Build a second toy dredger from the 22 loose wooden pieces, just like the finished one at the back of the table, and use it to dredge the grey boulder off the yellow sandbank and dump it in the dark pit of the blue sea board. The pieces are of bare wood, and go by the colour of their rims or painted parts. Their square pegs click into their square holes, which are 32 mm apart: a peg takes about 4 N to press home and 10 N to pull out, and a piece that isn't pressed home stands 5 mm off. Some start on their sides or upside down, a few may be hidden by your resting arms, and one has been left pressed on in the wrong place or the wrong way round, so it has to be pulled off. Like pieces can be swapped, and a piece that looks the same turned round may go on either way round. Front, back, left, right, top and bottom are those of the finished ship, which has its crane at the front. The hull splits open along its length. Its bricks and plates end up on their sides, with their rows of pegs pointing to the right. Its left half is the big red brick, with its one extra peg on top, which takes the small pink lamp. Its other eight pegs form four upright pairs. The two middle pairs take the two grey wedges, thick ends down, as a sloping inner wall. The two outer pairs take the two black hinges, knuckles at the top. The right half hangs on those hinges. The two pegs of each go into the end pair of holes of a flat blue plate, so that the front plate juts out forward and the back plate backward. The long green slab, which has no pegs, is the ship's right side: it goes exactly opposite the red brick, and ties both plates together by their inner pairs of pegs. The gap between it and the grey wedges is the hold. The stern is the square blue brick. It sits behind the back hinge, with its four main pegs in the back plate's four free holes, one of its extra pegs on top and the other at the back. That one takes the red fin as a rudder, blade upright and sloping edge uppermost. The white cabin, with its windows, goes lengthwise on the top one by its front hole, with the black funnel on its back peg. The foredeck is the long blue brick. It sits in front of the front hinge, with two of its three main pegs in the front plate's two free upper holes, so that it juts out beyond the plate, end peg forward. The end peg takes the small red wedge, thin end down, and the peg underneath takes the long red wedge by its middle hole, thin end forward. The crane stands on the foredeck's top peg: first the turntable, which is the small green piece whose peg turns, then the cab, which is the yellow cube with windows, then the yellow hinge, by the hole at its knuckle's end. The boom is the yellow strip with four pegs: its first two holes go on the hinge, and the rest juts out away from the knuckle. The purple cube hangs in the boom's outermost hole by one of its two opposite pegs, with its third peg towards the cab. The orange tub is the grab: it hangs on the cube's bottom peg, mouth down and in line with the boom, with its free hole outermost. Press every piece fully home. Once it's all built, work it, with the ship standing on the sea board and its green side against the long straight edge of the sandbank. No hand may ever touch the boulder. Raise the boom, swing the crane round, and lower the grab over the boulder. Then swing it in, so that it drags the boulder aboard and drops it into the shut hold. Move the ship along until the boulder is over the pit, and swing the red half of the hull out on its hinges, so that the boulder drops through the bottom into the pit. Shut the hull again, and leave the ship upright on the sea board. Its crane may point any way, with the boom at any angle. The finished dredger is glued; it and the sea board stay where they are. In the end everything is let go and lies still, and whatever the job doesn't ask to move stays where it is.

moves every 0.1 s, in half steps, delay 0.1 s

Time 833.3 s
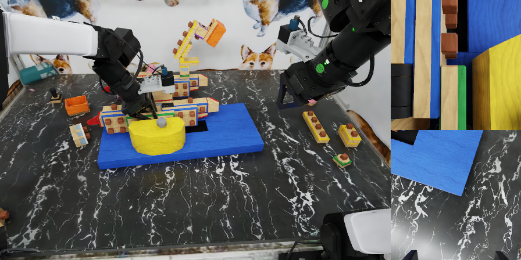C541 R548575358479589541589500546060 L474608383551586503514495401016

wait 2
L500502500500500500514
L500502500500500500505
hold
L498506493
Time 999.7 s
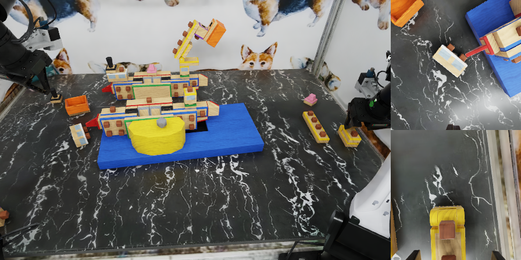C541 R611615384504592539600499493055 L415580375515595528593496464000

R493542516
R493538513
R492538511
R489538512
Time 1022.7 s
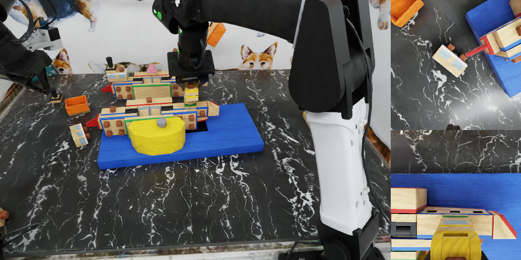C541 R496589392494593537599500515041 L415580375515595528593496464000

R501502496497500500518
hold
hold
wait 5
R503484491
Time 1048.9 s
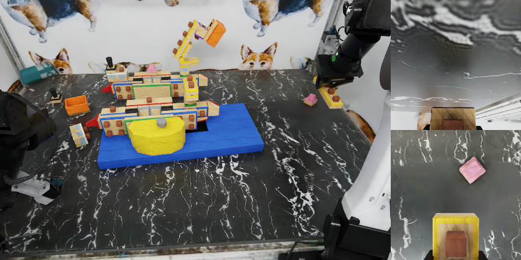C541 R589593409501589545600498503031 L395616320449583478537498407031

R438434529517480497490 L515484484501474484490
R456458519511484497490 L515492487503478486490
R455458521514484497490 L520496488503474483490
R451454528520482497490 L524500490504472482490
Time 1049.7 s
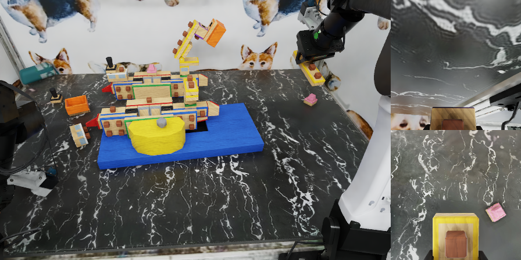C541 R571579416492580559597494522031 L398614315465588467558493419031

R426434540534476497490 L534504494502462480490
R423436537534476497490 L534502494502462480490
R423438534532476498490 L532502495502462480490
R418442530534474499490 L534500497501462479490
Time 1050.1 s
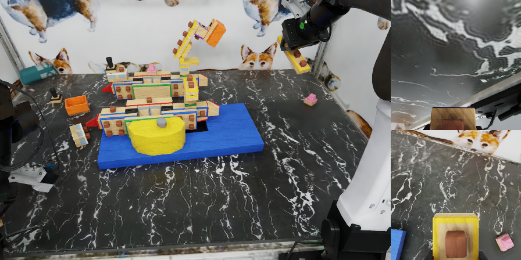C541 R558569421484570569594488533031 L401615313478589461572489432031

R417444526534474499490 L535500498501462479490
R416448521534474499490 L537498499501462479490
R414454514531474499490 L535498501502462480490
R411458511530474501490 L537496502502462480490
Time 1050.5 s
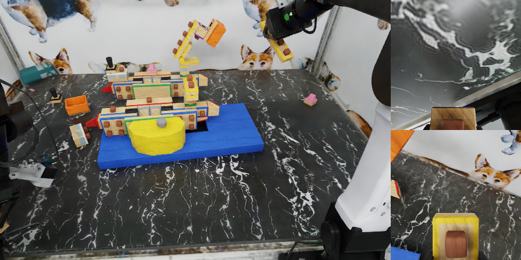C541 R544562423474560576589483543031 L404615312490590458582483445031

R412458510530474501490 L535496504502462480490
R439470508523482500490 L530496504503472483490
R438470504523482500490 L528496505500472483490
R434468500524482501490 L530494507500470483490
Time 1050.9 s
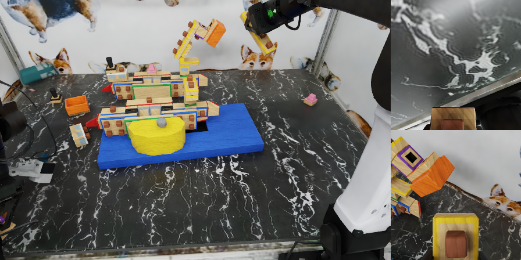C541 R534557423466552578584479550031 L407615312501590457588479457031

R415466496526476502490 L534492508500466480490
R435472498521482501490 L528492508501474484490
R436470497523482502490 L530492509501472484490
R433470491523480502490 L530492509500470483490
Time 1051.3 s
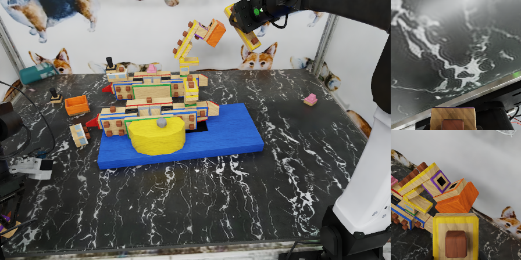C541 R524554422458545579579476556031 L410615312509590457591475467031

R416468486526476502490 L531490511501464482490
R433472488521480504490 L527492509501472484490
R435474487521482504490 L528490511501472482490
R433474483521482504490 L531488514501470482490
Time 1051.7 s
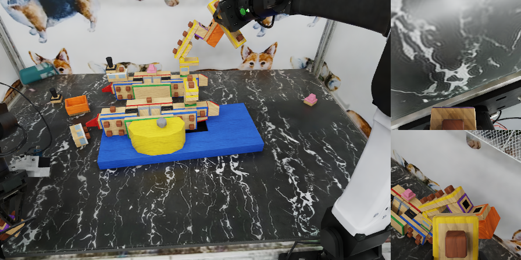C541 R513551419449539577573473562031 L412615312518589458594471480031

R420472476524478504490 L533486515500464480490
R435476481520482502490 L527488515501472484490
R437476478521482504490 L527488515500472483490
R437476476523482505490 L529486516498470482490
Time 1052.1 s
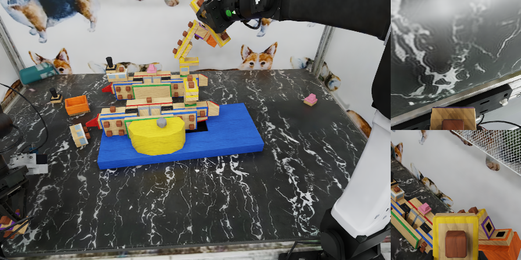C541 R501548415440531574567469567031 L414614313529587460594466494031

R423478467523478505490 L531484519500464480490
R439480474518482504490 L526486517500472483490
R439478471520482505490 L527484518500470483490
R439484469520482505490 L527482521501468482490
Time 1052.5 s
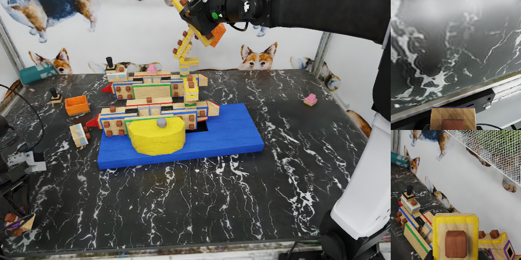C541 R492546410433526570561465571031 L416613314537585462593463506031

R426486459520478505490 L529480522500464480490
R440486467517482505490 L524484521500472483490
R441486466517482505490 L524482521500472483490
R441490463519482507490 L524480524500470480490
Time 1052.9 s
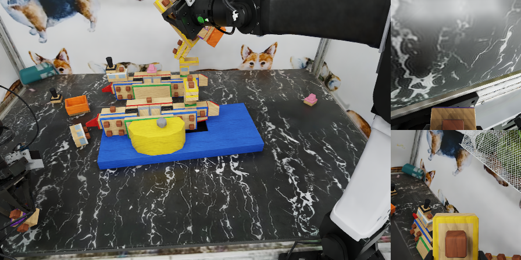C541 R482545404426520564554462575031 L418612316545583466589459518031

R428496453519478507490 L526478525498464479490
R443496461516482504490 L523480522501472482490
R446496461516484504490 L524480524501470482490
R446502461514484505490 L523478525500468480490
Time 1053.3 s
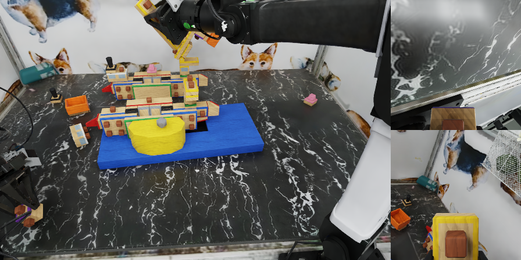C541 R473544397419515557547459578031 L420611317553580471584455530031

R433510449514480505490 L523476528498464479490
R446510461513484504490 L520478525498472482490
R448512461513484504490 L520476528498472482490
R447518460513484504490 L519474529500468480490
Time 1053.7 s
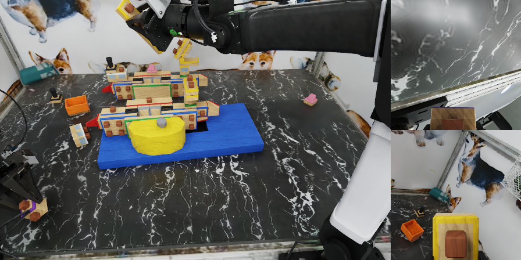C541 R464544388413510549540455580031 L422609320561576476576452543031

R435528449511480503490 L519472532498464479490
R446528459509484503490 L516476527500472480490
R447534460509484503490 L517476528500472480490
R448542458507484501490 L516474529500468480490
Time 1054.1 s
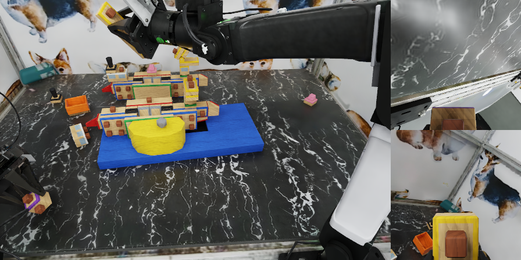C541 R457544380409506541533452581031 L423608322567572483568449553031

R437550447508480500490 L516470535500464477490
R450544460506484500490 L513474529500472480490
R453546460506484500490 L515472531500470480490
R454550456506486500490 L512470534498468479490
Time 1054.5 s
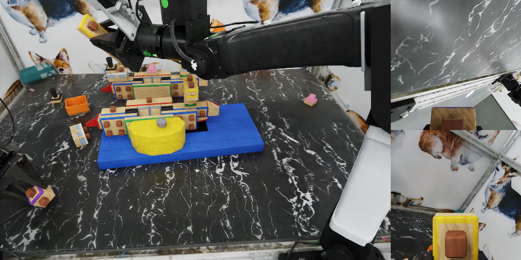C541 R451547372406505533526451583031 L424606324572568489559448562031

R445556442507482501490 L512468537498464476490
R454552456504486499490 L509472531500472480490
R458556457504486499490 L509470531501472479490
R461556457506486500490 L509468534500468477490
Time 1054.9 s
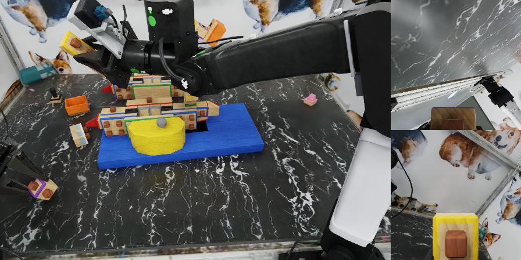C541 R444552363403504525519449584031 L424604327577564496548447570031

R455566443506482500490 L508464538498464476490
R461560454504486499490 L506468534501472479490
R467564457504488499490 L506468534501470479490
R470566457506488500490 L503466537500468477490
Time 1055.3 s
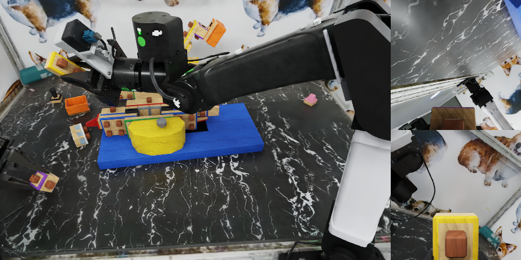C541 R439558354401504516512447584031 L425602330581558505534446577031

R468574450506486500490 L503464537498466476490
R471570458504488499490 L502468532501472479490
R482566469504492499490 L505468530501474479490
R488556480 L505468527502476480490
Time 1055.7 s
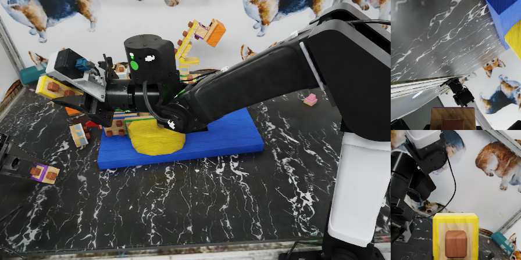C541 R436565348401504510506446584031 L425600332583554512523446581031

R491556483503496500490 L506468525501478482490
R490558485 L505470524503480483490
R493554487 L505472521504480484490
R491550489 L505472521505482486490
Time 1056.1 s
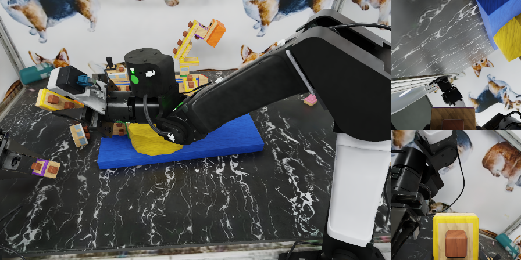C541 R436570346400504508505446584031 L425598334585551516516447584031

R491546489501498499490 L505474518505484486490
R493546490 L505474518507484487490
R494548492 L506474517505484489490
R494548492500498497490 L505476515505486489490
